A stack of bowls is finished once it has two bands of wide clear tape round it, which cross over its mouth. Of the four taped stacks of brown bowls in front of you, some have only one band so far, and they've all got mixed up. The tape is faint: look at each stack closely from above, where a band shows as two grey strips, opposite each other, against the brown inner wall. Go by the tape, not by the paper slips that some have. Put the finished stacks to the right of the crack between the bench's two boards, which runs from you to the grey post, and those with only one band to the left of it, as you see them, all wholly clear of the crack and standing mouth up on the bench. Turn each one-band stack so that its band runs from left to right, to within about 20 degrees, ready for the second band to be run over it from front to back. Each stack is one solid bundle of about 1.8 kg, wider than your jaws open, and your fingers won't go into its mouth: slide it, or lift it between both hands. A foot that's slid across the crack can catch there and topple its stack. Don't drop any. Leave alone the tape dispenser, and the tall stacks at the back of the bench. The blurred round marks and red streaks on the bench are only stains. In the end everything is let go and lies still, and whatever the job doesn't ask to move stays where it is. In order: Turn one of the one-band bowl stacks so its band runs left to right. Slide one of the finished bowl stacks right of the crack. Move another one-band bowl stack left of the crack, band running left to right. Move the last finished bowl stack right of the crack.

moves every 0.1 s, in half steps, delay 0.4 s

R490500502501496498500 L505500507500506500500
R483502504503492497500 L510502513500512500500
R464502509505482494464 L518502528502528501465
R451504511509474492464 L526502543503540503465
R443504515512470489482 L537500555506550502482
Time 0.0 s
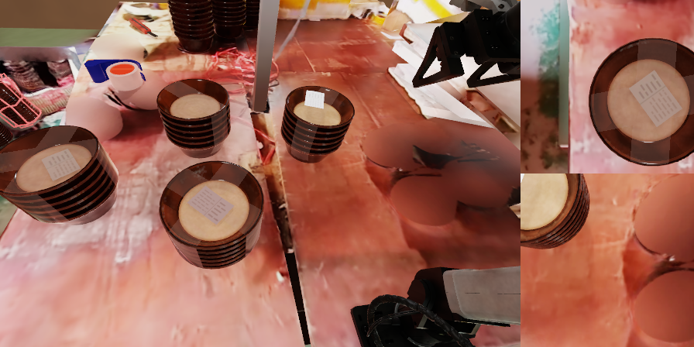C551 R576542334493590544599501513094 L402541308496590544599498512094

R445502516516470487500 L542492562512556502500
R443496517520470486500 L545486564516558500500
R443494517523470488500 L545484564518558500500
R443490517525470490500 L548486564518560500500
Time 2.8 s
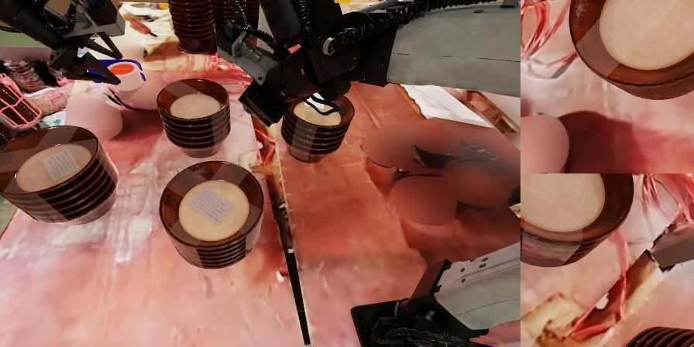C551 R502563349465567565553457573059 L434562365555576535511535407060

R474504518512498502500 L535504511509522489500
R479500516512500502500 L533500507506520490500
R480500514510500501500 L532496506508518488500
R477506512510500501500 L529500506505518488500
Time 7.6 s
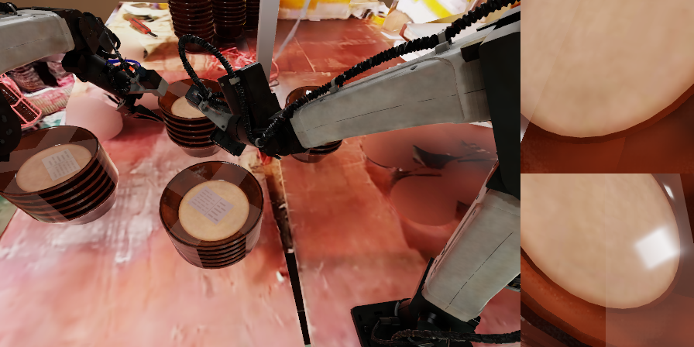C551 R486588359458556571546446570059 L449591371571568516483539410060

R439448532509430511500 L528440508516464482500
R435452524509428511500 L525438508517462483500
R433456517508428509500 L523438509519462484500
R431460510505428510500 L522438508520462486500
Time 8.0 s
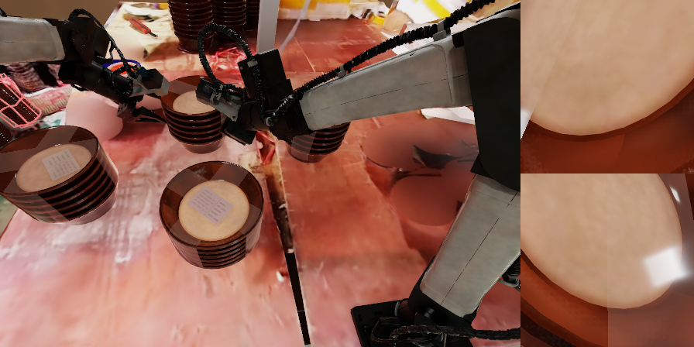C551 R488588365448558563533446577059 L449591371569567528499539408060

R428464504502428510500 L519438508522462487500
R426464500501432511500 L520440507522466490500
R426464495500436513500 L522440505522470490500
R429464484501446514500 L526442504521480491500
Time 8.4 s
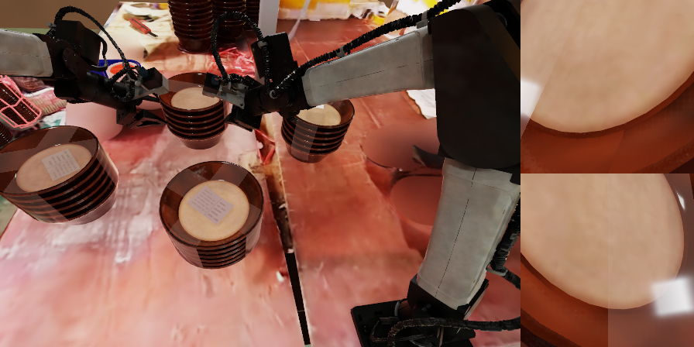C551 R486588374438560550513446583059 L448591370564564542521538410060

R433462480501456517500 L528444501522490493500
R453470475498468514500 L524448499520496496500
R467478477495478512500 L518454497515498497500
R481486479492484509500 L510458495514498499500
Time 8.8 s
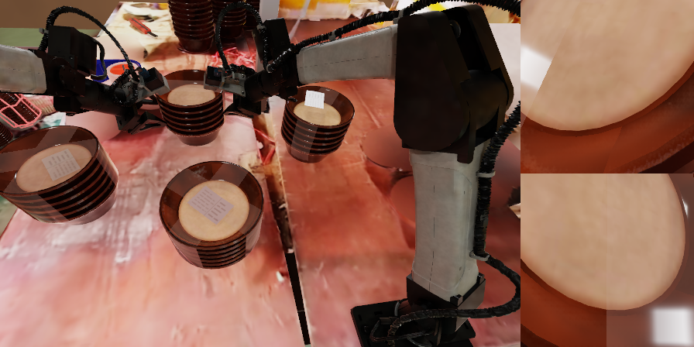C551 R483588382431563536493445583059 L446591369555563555540538417060

R494494482489488507500 L502462494513498500500
R503498484488490505500 L498464493513496500500
R503500484488490505500 L497464497513496500500
R509498484486492504500 L491458495513494500500
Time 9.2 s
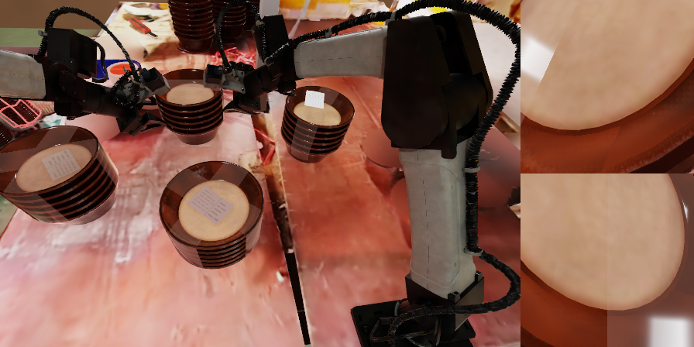C551 R483588383430563534491445583059 L446591368553563557543538418060

R511496483487492502500 L484452494514494502500
R517494486487494502500 L480450493514492502500
R522492487487496502500 L477450493513492500500
R526488491489498504500 L477454493513490500500
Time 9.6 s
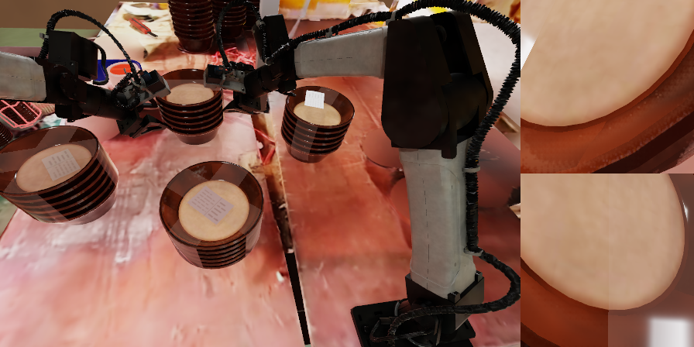C551 R483588383430563534490445583059 L446592367553564556543537417060

R528486489489498504500 L472458492512490502500
R524484487489498504500 L470462493510490501500
R518484481489496504500 L471462497512490502500
R513484479489496504500 L474464496510490501500
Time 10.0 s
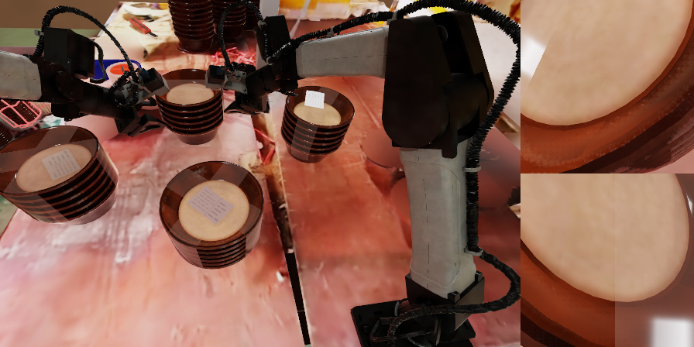C551 R484588383430563533490446583059 L446590366553563557543538418060

R511482478489496504500 L480466496510492501500
R511482478489496504500 L480464499510492501500
R510482479490496502500 L480464499510492501500
R510480482492496503500 L480464499510492501500
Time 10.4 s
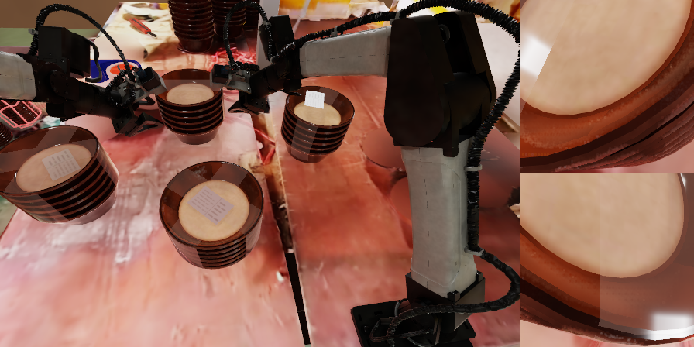C551 R486589384430564534491446584059 L445590366552563557543538418060

R508476488496496505500 L483466501510492501500
R504476493 L488476505509494502500
R500484497 L492490506506496502500
R498496499 L495500506
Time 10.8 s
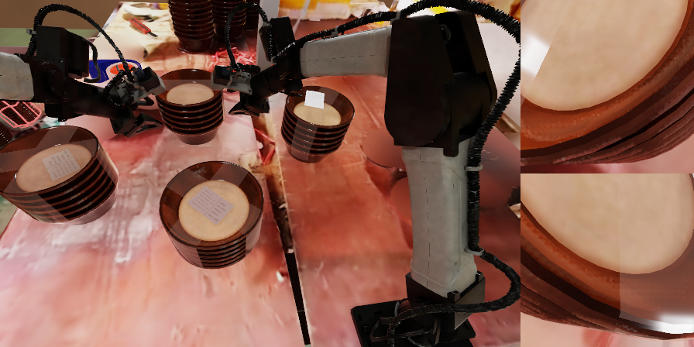C551 R487590382430565530490450586059 L444588365552562558544539419060

R497506500 L496502505
R499506502 L499500504
R499506502 L499498504
R499506502
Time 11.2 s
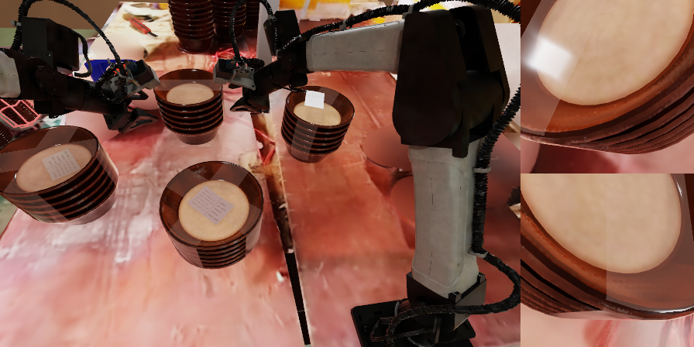C551 R487586382428563529490450586059 L443585365550561561545541421060

R499506502
R499506502
R499504502
R499504502
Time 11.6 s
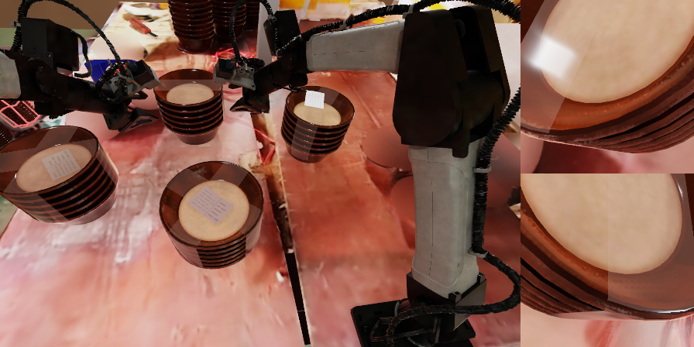C551 R487586381428563529490450586059 L443585365550561562546542422060

R499506502
R499476502 L502472501
R499446502 L502444501
R499404502 L500402500500500500473
R498364506 L500368500500500500473
R506366474497504503500 L509368471495502496487
R519388437487506502500 L515394439485502495500
R529434407477508502500 L521448410475504492500
R532460401475510505500 L528480403471506491500
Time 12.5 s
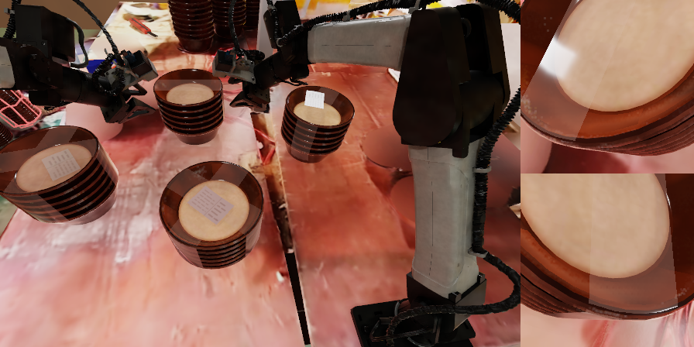C551 R487577383428563529490450586059 L443575367550560563546544423033

R528484406474510506500 L532498407474508491500
R520492409474510506500 L536512402472510489500
R516488411477510509500 L540518400471510488500
R514482415478508510500 L543514403471512488500
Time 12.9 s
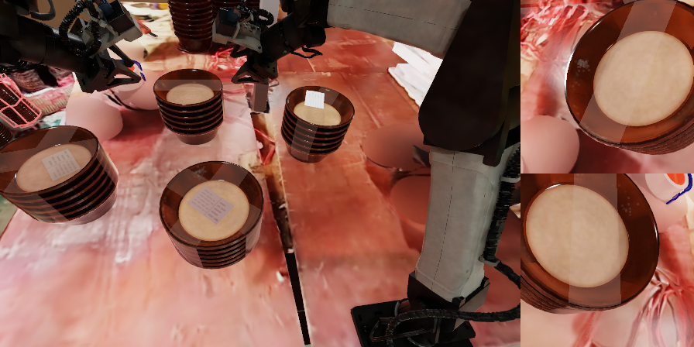C551 R492563373428563529493453588059 L443559360550560563547543423033

R514476415481508513500 L545510401472512487500
R515476418481508513500 L543512400472514487500
R513482417481508513500 L543516400472514487500
R512482418482508511500 L543518400471514488500
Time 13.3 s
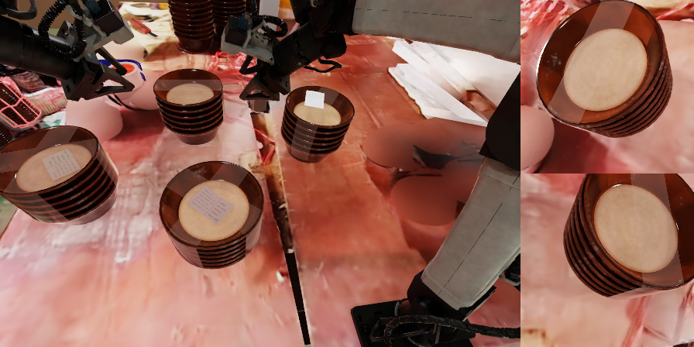C551 R496565358429567523497465594059 L445559348552563557548535419033

R512486418482508511500 L544520399471514488500
R511486423482508511500 L543518400472514489500
R514492422481508513500 L542520399471514488500
R515494421480508512500 L540522397471514488500
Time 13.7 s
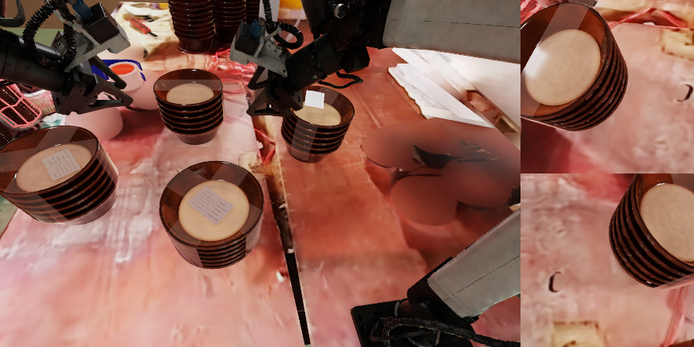C551 R500564346428567520501473596059 L448559338555565552546528416033

R514496422481508510500 L539524399471514488500
R512496421481506510500 L537526398471514488500
R515502418479506509500 L538526396471514488500
R516506419478506507500 L537526401471514488500
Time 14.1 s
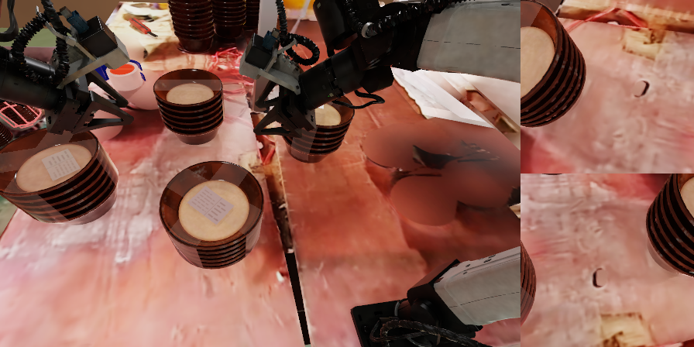C551 R505565331427567515506483598059 L452560325559568544544519412033

R516510419478506507500 L536526402469516490500
R515512424476504506500 L534526408471516491500
R514514431478504505500 L531526414472514492500
R511510444479502503500 L528524421475512492500
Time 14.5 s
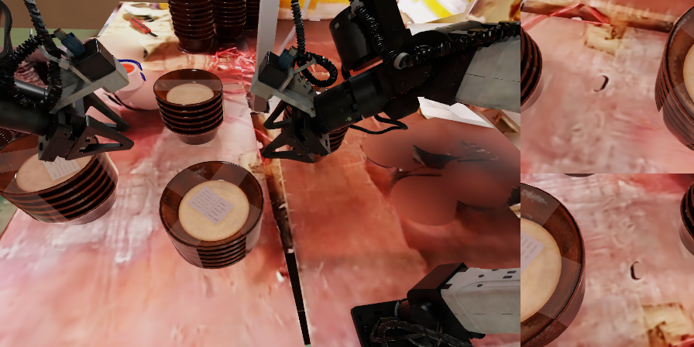C551 R508566320426566513508490599059 L455563315562569537541512410033

R507508458483502501500 L522518437478510492500
R507508464483502501500 L518516445478510492500
R506510465486502501500 L518516447480510493500
R506508465486502501500 L518516447480512493500
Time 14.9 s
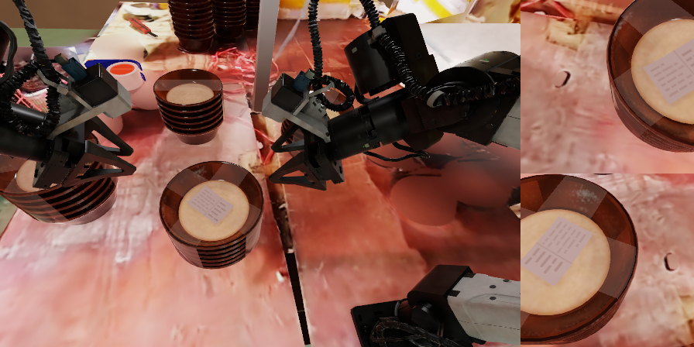C551 R510568309424564509509497600059 L459565305565570529537505407033

R503506469486500501500 L518514447481512494500
R505504473489500501500 L517512452481510494500
R505508473487500500500 L519514450481510494500
R506508471489500501500 L517514452481510494500
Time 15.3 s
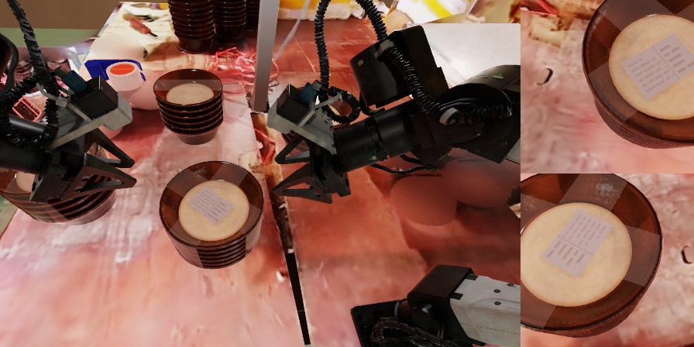C551 R512569304424564506510502599059 L460567301567570526535501406033

R504504474489500501500 L515512455482510493500
R501504480490500499500 L514510459484508494500
R499502486492500501500 L513508464484508494500
R499502489492502501500 L513508466485508495500
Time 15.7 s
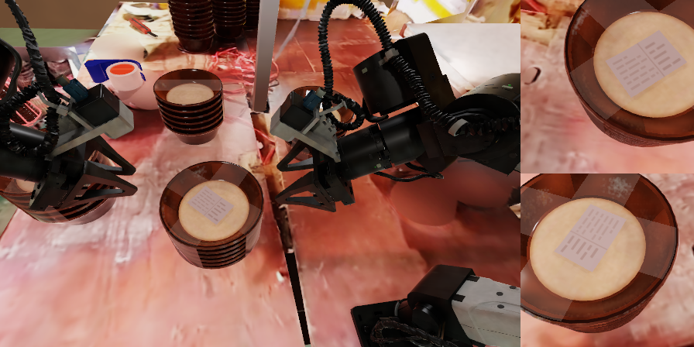C551 R513570302424564505510504599059 L461568299567570524534499406033

R501502490492502501500 L513508466485508495500
R499500492494502500500 L513508466485508495500
R499500492 L509508471487506497500
R500500494 L506504481490504497500
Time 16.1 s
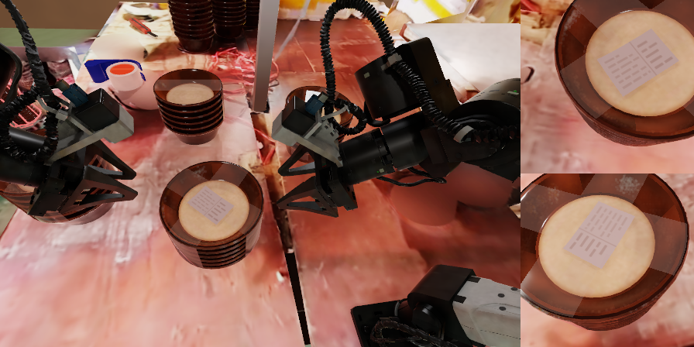C551 R513570300424564504510505599059 L461568297568570523533498406033

L503502490494502498500
L501500496
hold
hold
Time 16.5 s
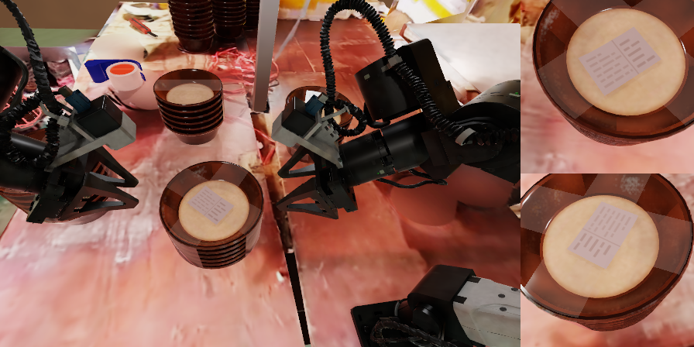C551 R513570299423564503511507599059 L462569294569570517530493405033

hold
hold
R498512499 L499520502
R500522497 L499538502
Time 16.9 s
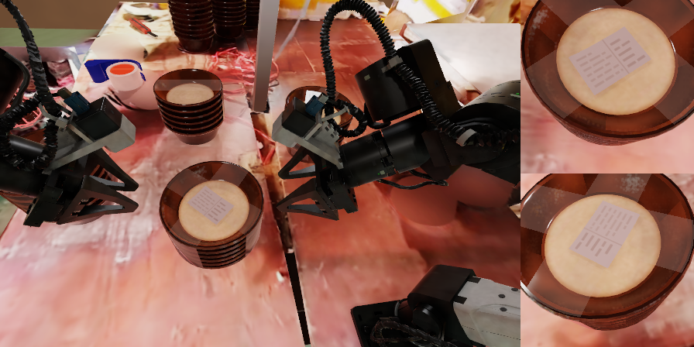C551 R513570299423564503511508599059 L462569293570570515530491405033

R497536497500498500500 L500564503
R493536502 L504570511508502499500
R488528508508498506500 L506560518513502498500
R482528511509498508500 L510560525515504497500
R477528517511498509500 L517566530515506497500
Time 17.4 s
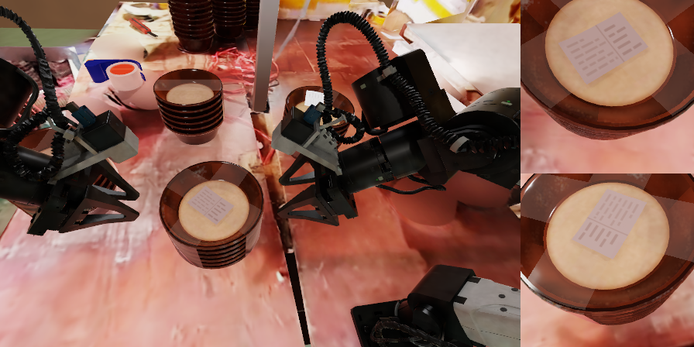C551 R514574298425566501511511599059 L462574291569571512530487405033

R477522517509498508500 L516558527514506499500
R473516519509496508500 L519540530515506497500
R469510521509494508500 L521522534518506497500
R466504518508494506500 L524512534515508497500
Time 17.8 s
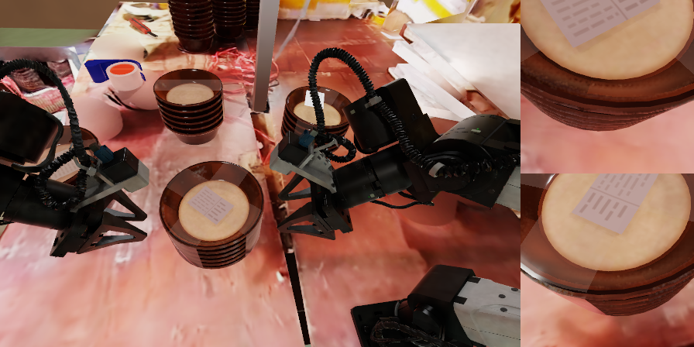C551 R514582296425567499510512599059 L462588289569572510529485405033

R466498518508494506500 L524506531513508498500
R466490518509494508500 L528492529514508493500
R466480521511496509500 L532480530516508490500
R466472521512496513500 L538466532519510484500
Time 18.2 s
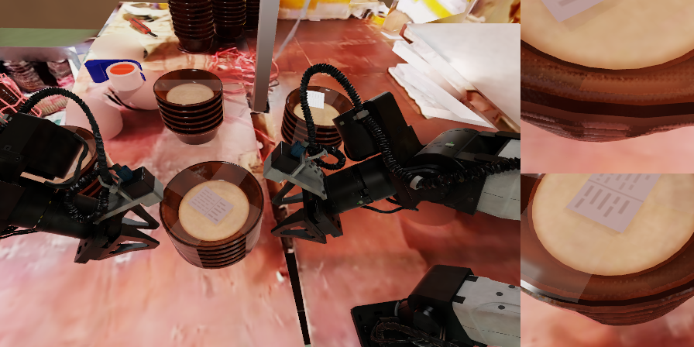C551 R511586296425566498507512599059 L465594290570571509525487404033

R465464523514496514500 L542456533520510480500
R473462522514494514500 L544452538521508478500
R482462521514492514500 L553446543524510475500
R499464523514492512500 L568444550525510477500
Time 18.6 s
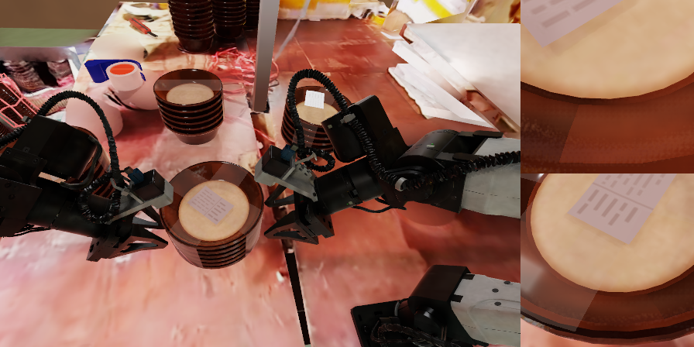C551 R509586296425566495504512599059 L468595291572569507520488403033

R512462520514488512500 L583442557528510476500
R530458520514486512500 L605440565529510475500
R544452516515482513500 L618434574530510473500
R526452506515480516500 L598434573532508475500
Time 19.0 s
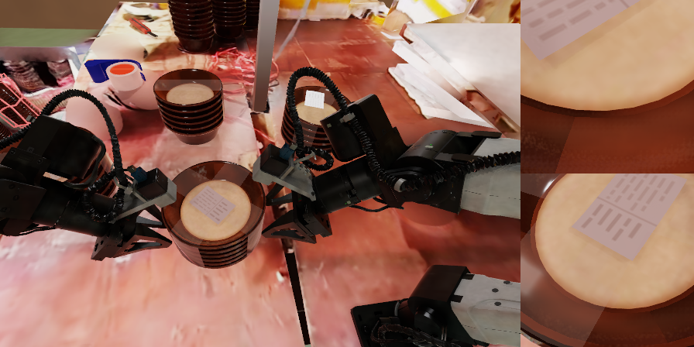C551 R509586296424565496504511599059 L470595291573569506521487403033

R529450503515480516500 L602430574533508473500
R534448503514480517500 L611430573533510473500
R535448506513482516500 L614430573533512473500
R543452508511486515500 L625430572535514472500
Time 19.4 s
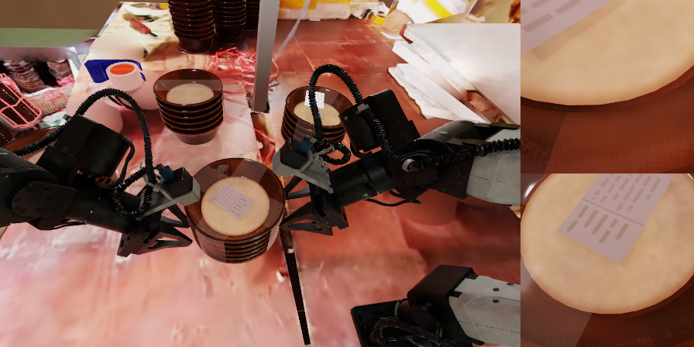C551 R518586301425566498507511599059 L480595293574568502517485403033

R549460507508490512500 L629430570535514472500
R529464503507488514500 L610430565535512472500
R514468499507488514500 L598430560535510472500
R517474504505492510500 L594432556535512472500
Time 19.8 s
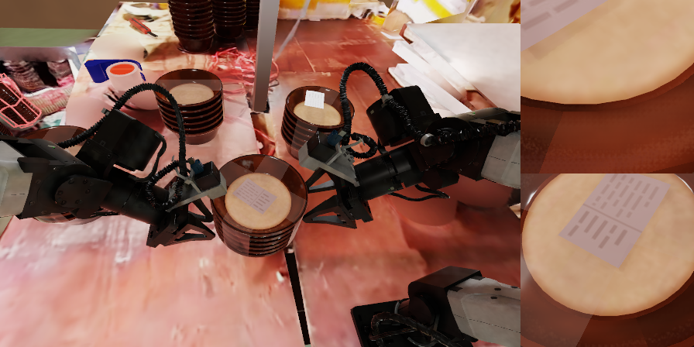C551 R527584303426567500508508599059 L489596296574568500515484403033

R528480511500500506500 L605432558535514472500
R522480508499498507500 L600432556535514472500
R510486503499496504500 L572442551531508476500
R502490501499494502500 L549452544527504481500
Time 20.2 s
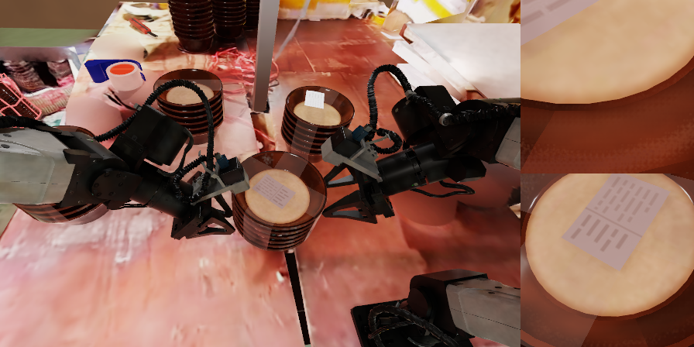C551 R535583305426568503509506599059 L496596298574568498513483402033

R500492500 L540458542526502482500
R503496500497496500500 L535462543523502485500
R504498498496496499500 L530468542523500488500
R505498497494496498500 L525472542522500490500
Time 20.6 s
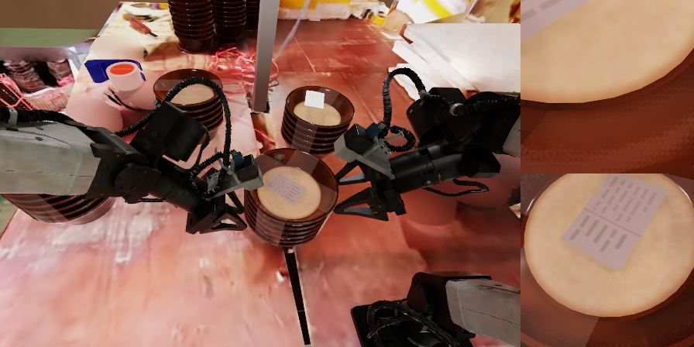C551 R539583307427568506513506599059 L500596300574567497511484402033

R507500495495496496500 L520476541521498491500
R510502495494498495500 L517478541519498493500
R511502496494498495500 L512482542518496494500
R514502496495498493500 L508486541518496497500
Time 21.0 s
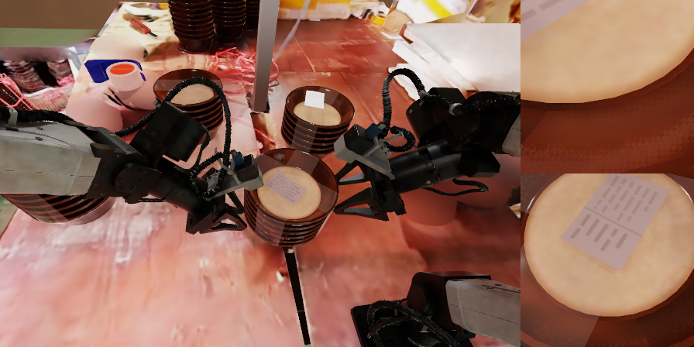C551 R539583307427569505512506599059 L500596300574567497511484402033

R513502498495498493500 L509486539518496497500
R511502499495498493500 L510486537518496497500
R510502501497500495500 L510486537518498497500
R509500502497500495500 L510486537518496497500
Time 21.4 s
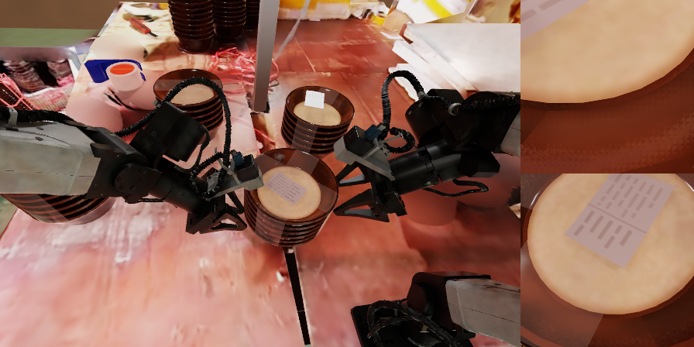C551 R539584306428569504512507599059 L500596300574567497511484402033

R509500502497500495500 L510486537518496497500
R509500502 L511486536518498497500
R506498502 L511486533517498496500
L512484532514498496500
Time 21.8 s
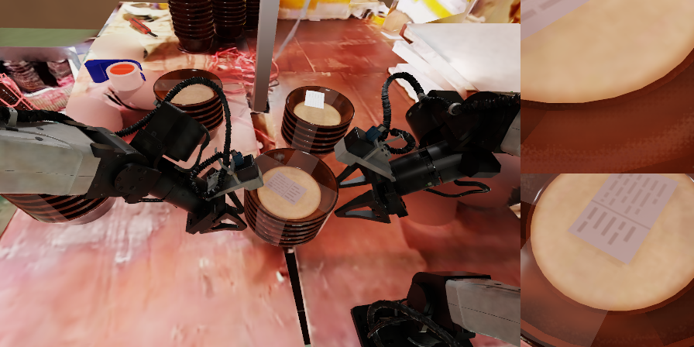C551 R540584305428569503512507599059 L500596300574567497511484402033

L512484526512500495500
L512484523510500495500
L510486513508500494500
L508490506504502495500
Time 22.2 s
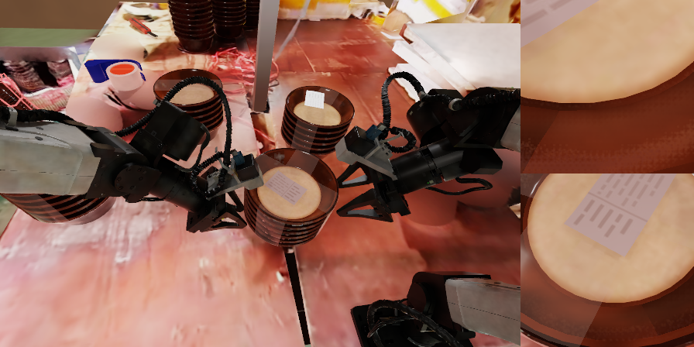C551 R541584306429571502512508599059 L500596301573568500512487402033

L507492501
L504494498
L504496495
L502496494
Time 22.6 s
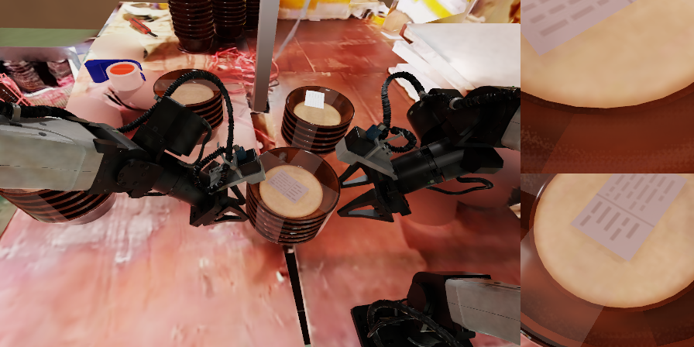C551 R541584306430571502512509599059 L501595305573568504513491401033

L502498494
L502498494
L502498494
L502498494
L502498494
L501498496
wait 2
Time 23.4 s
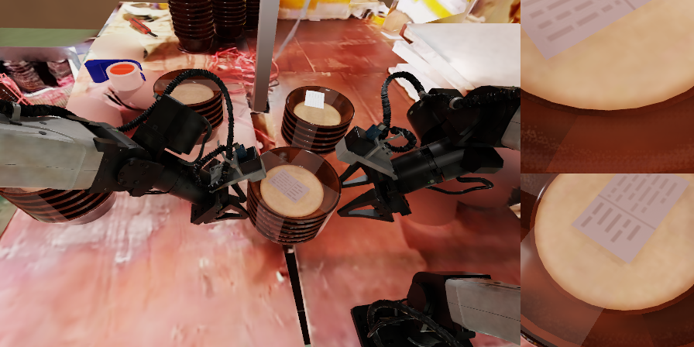C551 R541584306430571502512509599059 L501595305574567504513493401033

hold
hold
R501502514501500498500 L498488512
R504502529504498495500 L495476525497504500500
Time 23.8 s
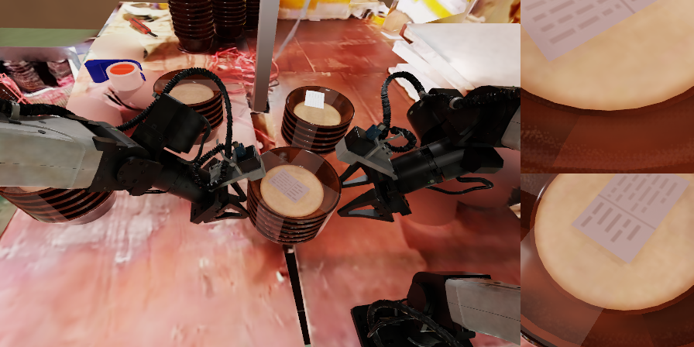C551 R541584306430571502512509599059 L501594305574567504512492401033

R494494526504496501500 L517462520502510491500
R482484519508494509500 L537456506509516484500
R482482506509494511500 L551458496511516481500
R486478501508494515500 L561452494512518476500
R504484495508496509500 L576452497512522476500
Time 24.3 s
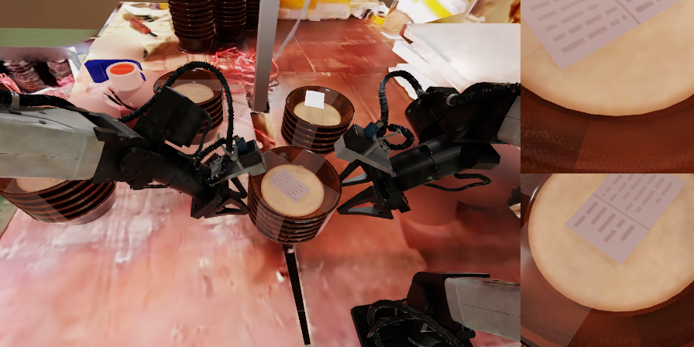C551 R541584307431572501512510599059 L502592307575567502511491401033

R519488490506498508500 L588452496512526476500
R538490483505500504500 L606456493512530476500
R549490476503502503500 L617460486511534478500
R559488474502504501500 L625466480507536480500
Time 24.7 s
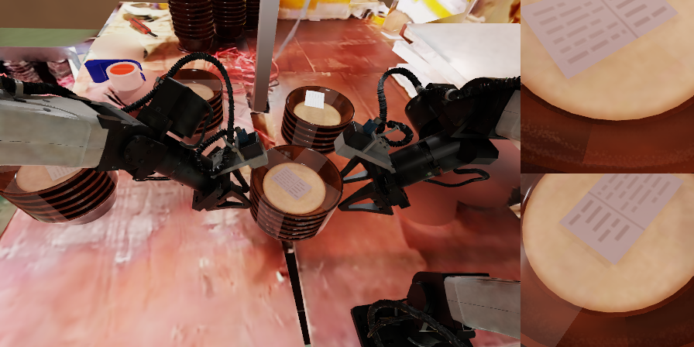C551 R543585309432573503514509599059 L503590309576565501509491401033

R559486474502504501500 L629472475504538483500
R538484474500500506500 L604478468502534486500
R535486477499500507500 L601486462499534489500
R538484480499504510500 L602492458498536490500
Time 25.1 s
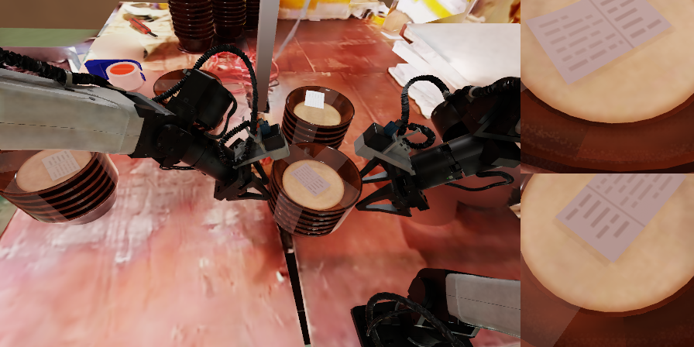C551 R553585310435576509522507597059 L513589313578563497502493400033

R528484482498504512500 L593494456497534492500
R532486488499506510500 L599500455495536493500
R533486492499508510500 L596506453491536498500
R525486490497508513500 L588508452491534498500
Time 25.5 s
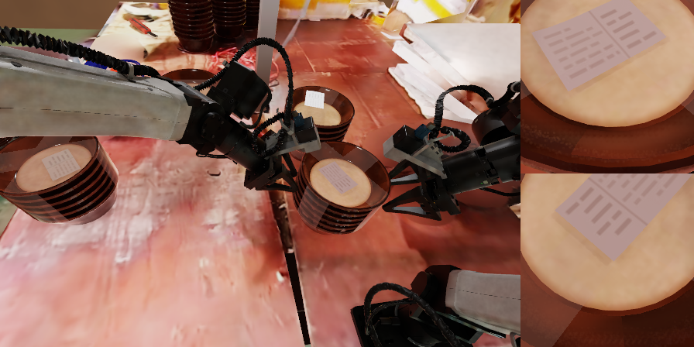C551 R566585310441579516530504595059 L526587317579560491492496400033

R522484495497510513500 L591512449491534498500
R523484498498510514500 L588514449490532499500
R511484499498508514500 L583514452491528498500
R498484499499506517500 L572514449494524498500
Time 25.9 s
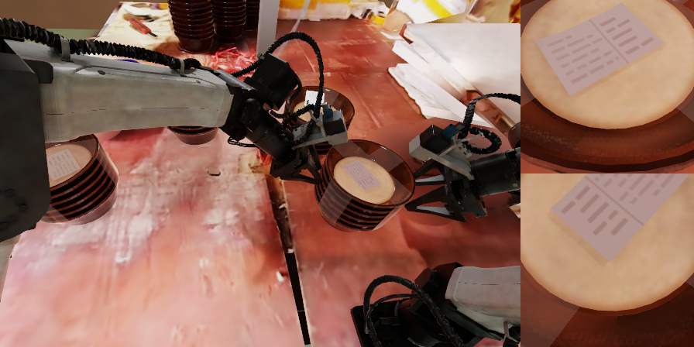C551 R577585311445580522540502592059 L539586321579559484482498402033

R481488489497498516500 L537524450490516505500
R475492484494496516500 L518532457489510509500
R474494478491494513500 L500542463488504514500
R478496473490494512500 L488548468487502518500
